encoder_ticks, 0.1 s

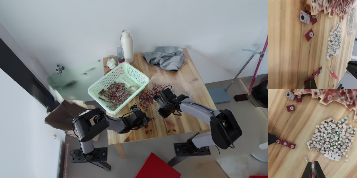R joints 31 78 45 -41 -4 -7, 225 -156 54, 20 22 -96, 62 -78 -5, 6. L joints -63 103 38 25 -2 -83, 201 -63 17, 38 -66 -64, 17 -63 76, 0. Camera -182 35 976, 55 -1 -84, -5 -100 -2
2396,2936,2565,1587,2001,1972,6,1327,3217,2483,2337,2024,1100,0

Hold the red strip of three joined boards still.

2370,2933,2542,1621,1910,1792,2,1327,3219,2480,2323,2021,1103,0
